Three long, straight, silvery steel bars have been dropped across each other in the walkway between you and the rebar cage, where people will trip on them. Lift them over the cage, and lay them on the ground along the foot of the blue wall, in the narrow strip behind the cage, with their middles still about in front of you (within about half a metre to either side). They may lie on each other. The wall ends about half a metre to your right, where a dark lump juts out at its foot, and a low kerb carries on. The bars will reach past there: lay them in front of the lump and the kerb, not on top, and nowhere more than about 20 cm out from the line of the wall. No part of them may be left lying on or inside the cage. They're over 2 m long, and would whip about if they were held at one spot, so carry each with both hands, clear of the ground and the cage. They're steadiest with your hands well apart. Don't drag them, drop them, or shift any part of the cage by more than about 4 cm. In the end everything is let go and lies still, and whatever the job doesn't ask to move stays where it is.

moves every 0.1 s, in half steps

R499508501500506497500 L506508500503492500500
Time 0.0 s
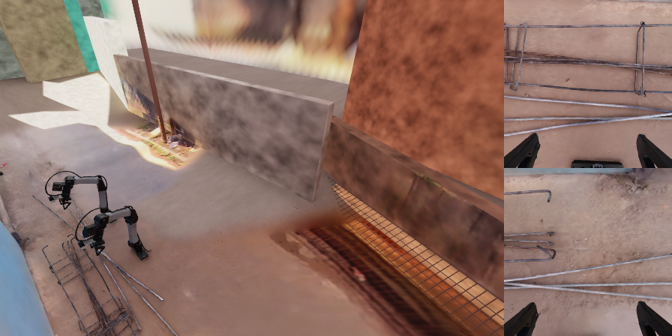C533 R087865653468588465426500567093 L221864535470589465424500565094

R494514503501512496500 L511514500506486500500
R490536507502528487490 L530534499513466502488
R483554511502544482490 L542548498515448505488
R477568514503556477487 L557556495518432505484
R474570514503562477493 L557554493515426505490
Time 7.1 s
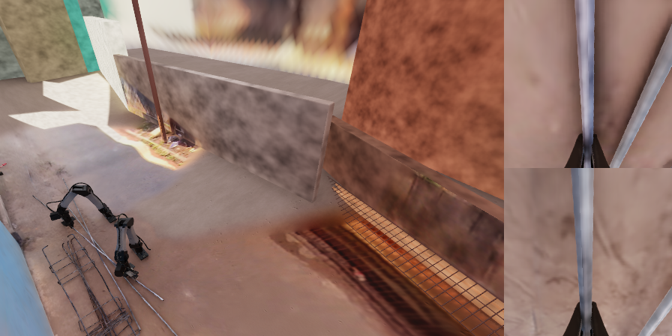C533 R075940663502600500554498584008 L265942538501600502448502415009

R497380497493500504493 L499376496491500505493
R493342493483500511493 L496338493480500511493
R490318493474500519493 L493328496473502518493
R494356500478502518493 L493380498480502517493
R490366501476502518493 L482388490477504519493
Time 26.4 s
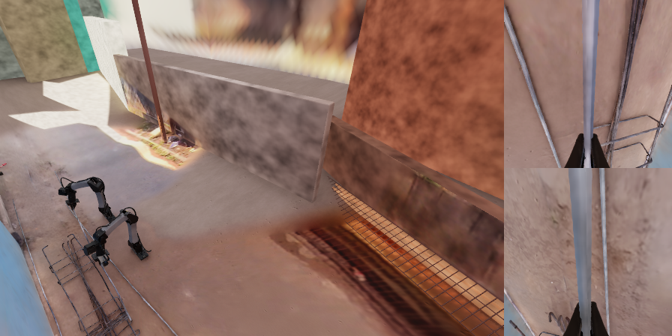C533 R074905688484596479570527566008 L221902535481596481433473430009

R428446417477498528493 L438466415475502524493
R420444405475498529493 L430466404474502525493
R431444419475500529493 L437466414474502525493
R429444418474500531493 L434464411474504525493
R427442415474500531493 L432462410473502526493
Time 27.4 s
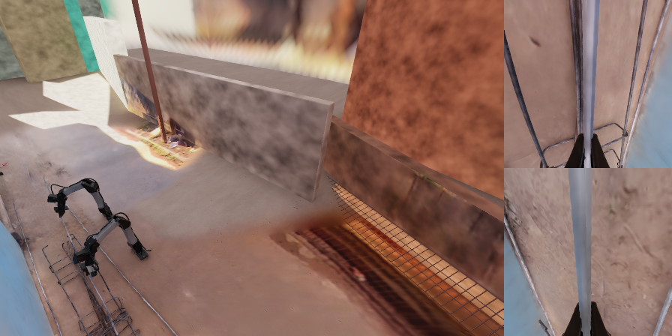C533 R057908663475592469566540564008 L207903513473592471438460433009

R422430414474500533493 L432456410473502526493
R422426414474500533493 L431454408471502528493
R420422411474500533493 L430452407471502528493
R411420399471498536493 L423450397470502529493
R421420412472500535493 L430448407470502529493
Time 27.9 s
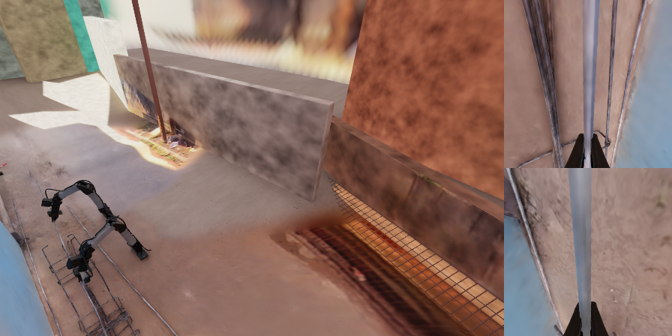C533 R048910650471589464564546562008 L199905502469589466440454434009

R421420412472500535493 L430448407470502529493
R418416409472500535493 L428446405470502529493
R410412395470500538493 L420444394467502532493
R421412415471500536493 L431442411470502529493
R436410437474500533493 L443442430471502528493
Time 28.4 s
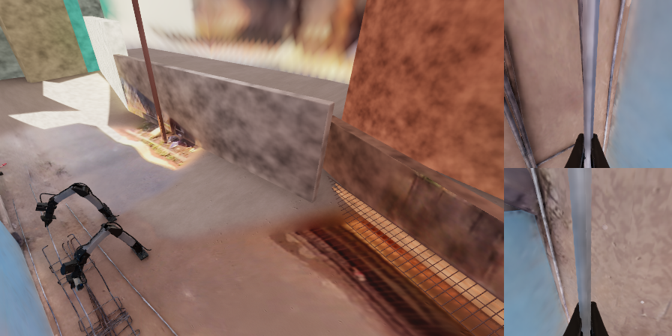C533 R040912639468586460561551560008 L193906491465586462443448436009

R435406432474500533493 L442438425471502528493
R422404414471500536493 L432436410468502531493
R425404419472500535493 L434438414470502529493
R422406416471500536493 L431440411468502531493
R435404432474500533493 L441436427471502528493
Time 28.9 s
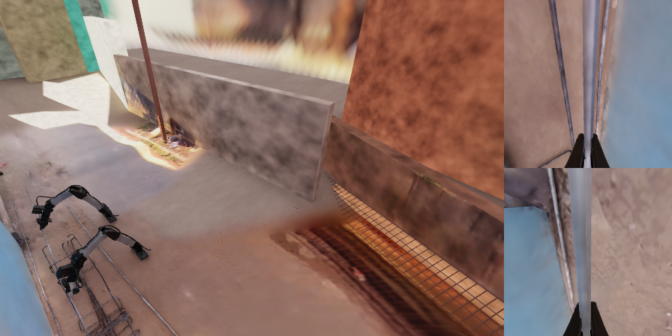C533 R034913630465583457559555559008 L188908484463583459445444438009

R425402419471500536493 L432434412468502531493
R417404408470500538493 L426436402467502532493
R427402421471500536493 L434436414468502531493
R422402416470500538493 L431438411468502531493
R433396434472500535493 L442434428470502529493
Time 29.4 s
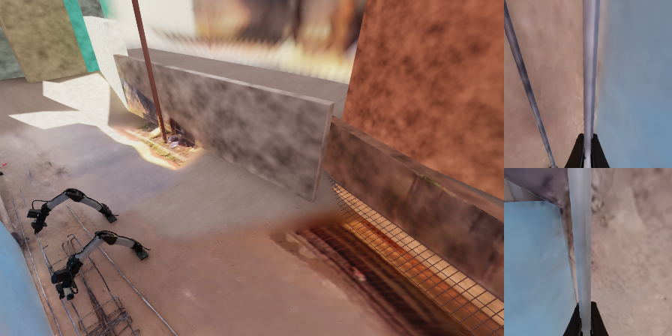C533 R028916620463580454557559557008 L182910474460580456447440440009

R424400421471500536493 L435438415468502531493
R420410411471500536493 L431446408470502529493
R414420402471500536493 L424454398470502529493
R425416419472500535493 L434452414471502528493
R436434439478500529493 L446474435477502522493
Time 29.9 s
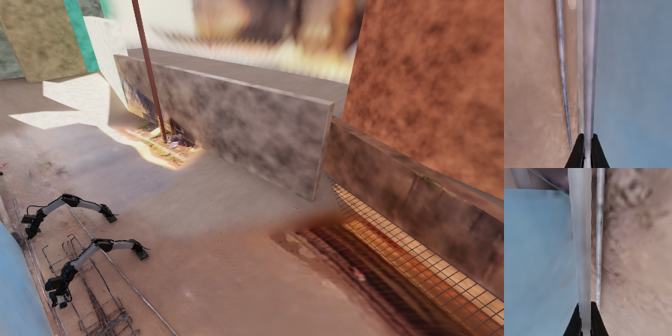C533 R020921608461578451555563555008 L175915464458578453449437441009

R446448452484500527493 L454488447480502519493
R442460451485500525493 L452500444481502518493
R447446457484502527493 L456488448481502518493
R454454467488502522493 L460496455484502515493
R458456474491502520493 L465498464487502512493
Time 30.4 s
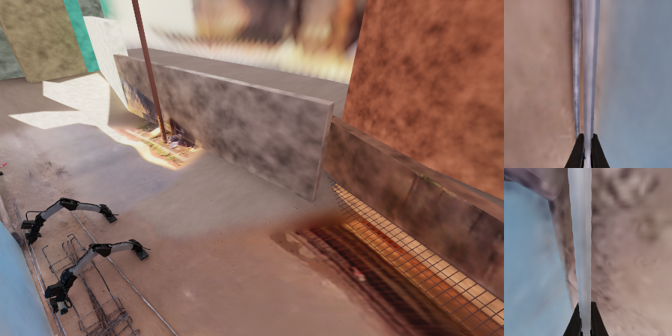C533 R019934606464581454557558558008 L174928462461581456447441439009

R458462474493500518493 L468504464490502510493
R459458475493500518493 L470498465490502510493
R464460479494500517493 L474500470491502508493
R466458482495500515493 L476496475491502508493
R466464482494500514493 L479490476493500507493
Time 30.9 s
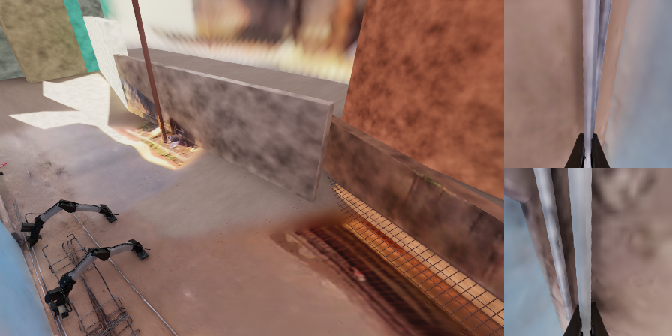C533 R019939606466584458559554561008 L174936461464584460445446436009

R469472485496500513493 L482494478493500507493
R472480485496500510493 L482498478493502504493
R473486487496500510493 L488502481494500503493
R475490488497500508493 L488502481494500503493
R478496488497500508493 L489506483
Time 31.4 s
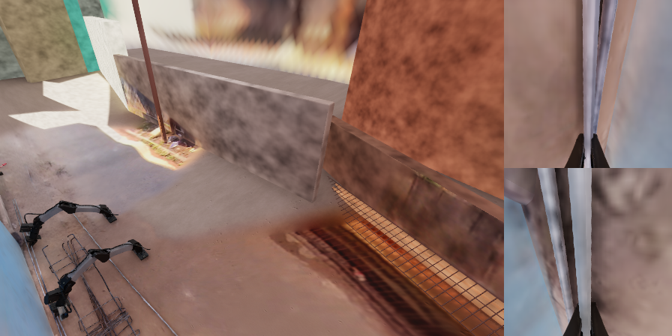C533 R018939605467585460559552562008 L173938461464585462445448435009

R479502490498500507493 L490512484496500501493
R480506491498500507493 L492518486497502500493
R482508493498500507493 L492518486
R482508493498500507493 L493518487
R483508491498498507493 L493518490
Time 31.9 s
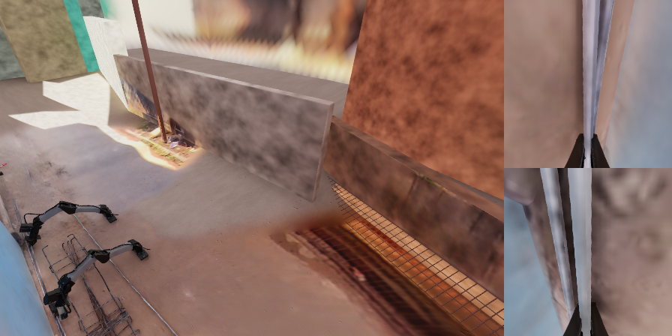C533 R018939605467585460559552562008 L172938460464585462445448435009

R482508493498498507493 L493518490
R482508493498498507493 L493518490
R483508494498498507493 L495518489
R485508493498498507493 L496518490
R486508494498498507493 L496518493
